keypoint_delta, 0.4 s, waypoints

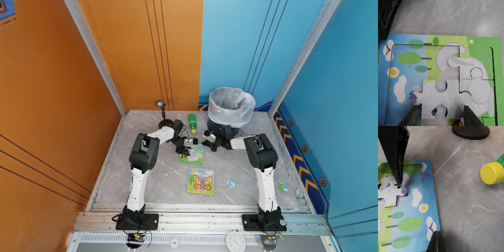R 92 880 573, -83 50 24, 27 -1 96, 0. L -7 876 515, 54 84 -7, -10 -2 -99, 48. Camera 897, 0 77 64, 100 1 0

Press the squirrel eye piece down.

R501511495505509499506510498 L520469494468519511467518502
